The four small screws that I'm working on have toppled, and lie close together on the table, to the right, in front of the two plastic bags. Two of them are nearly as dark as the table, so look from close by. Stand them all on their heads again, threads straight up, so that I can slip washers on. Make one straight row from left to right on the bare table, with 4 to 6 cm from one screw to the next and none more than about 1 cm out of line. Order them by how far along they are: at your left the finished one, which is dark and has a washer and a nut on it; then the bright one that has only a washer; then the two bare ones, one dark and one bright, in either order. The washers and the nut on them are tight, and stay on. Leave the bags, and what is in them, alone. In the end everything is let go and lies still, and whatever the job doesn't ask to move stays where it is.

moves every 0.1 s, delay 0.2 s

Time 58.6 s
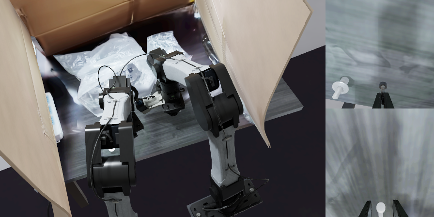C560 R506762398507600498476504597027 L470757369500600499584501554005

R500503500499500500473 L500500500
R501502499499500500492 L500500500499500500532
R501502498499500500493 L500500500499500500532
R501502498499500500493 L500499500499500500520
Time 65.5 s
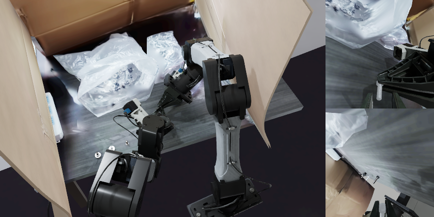C560 R494747394433566465574560470009 L495743390511538592567429522024

L499507499
L499505498
L499504499
L499504498
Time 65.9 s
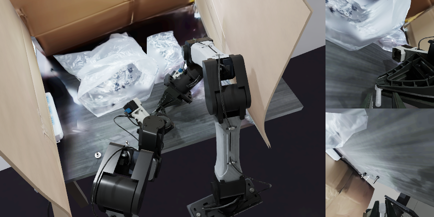C560 R494747394433566465574560470009 L495744391512536592566428520024

L499504498
L499504498
L498504498
L499503498
L499503498
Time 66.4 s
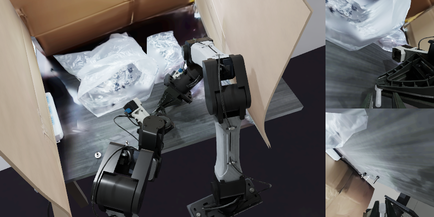C560 R494747394433566465574560470009 L495744391512536592566428520024

L499502498
L499503498
L499503498
L499502498
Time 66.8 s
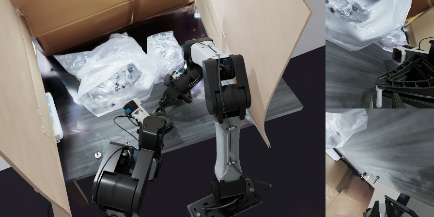C560 R494747394433566465574560470009 L495744391511536592566428520024

L500502498
L500502498
L500502498
L500502498
L500502498
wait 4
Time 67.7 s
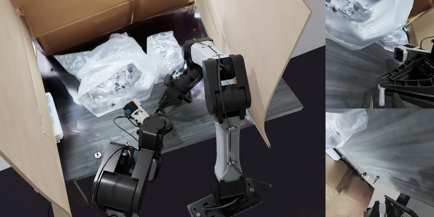C560 R494747394433566465574560470009 L495745391511537592567428521024

L500500500500500500476
L500500500500500500476
L500499500500500500493
hold
hold
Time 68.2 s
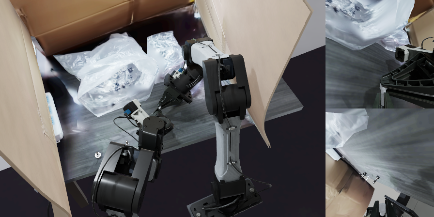C560 R494747394433566465574560470009 L495745390510537592567429521005

hold
R500501500500499499529
R500501500500499499529
R500501500500500500519
hold
L501498501
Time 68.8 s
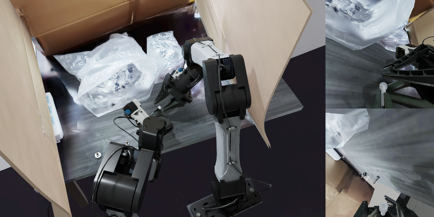C560 R494747395433566465574560470036 L495745390510538592567429522005

hold
R504497501 L501497497
R508493503 L502495493
R512489506 L500493487
R515488508 L500492483
R510493505501499498500 L496494484492501502496
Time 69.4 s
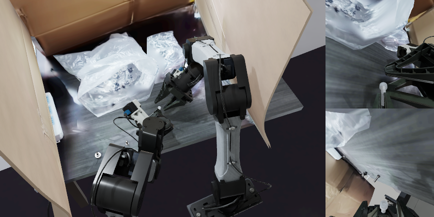C560 R496744396432565466574560470036 L495744388511537592567429521005

R505499503502499496500 L494496487484502504496
R503502499501499494500 L493487493483503503496
R503501499501499494500 L495473505488504502496
R503499500502500493500 L494472508488505502496
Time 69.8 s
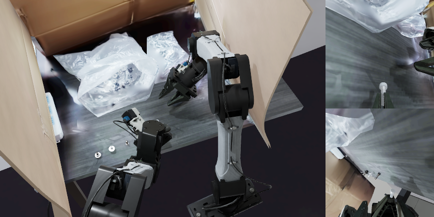C560 R499743397434567467575559471036 L492748379509561579571441538005

R503498501502500493500 L493477506486506503496
R502497500502500493500 L491480506485506503496
R501498500502500493500 L490481507486506503496
R500498500502500493500 L489487508485506503496
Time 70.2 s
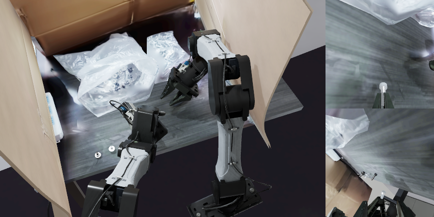C560 R500743397437571468578557472036 L488746376508577563575454548005

R500498500502500493500 L488495506482506504496
R501498501502500493500 L489500507481506504496
R501498501502500493500 L489501509482506504496
R501498502503500493500 L491504510482506504496
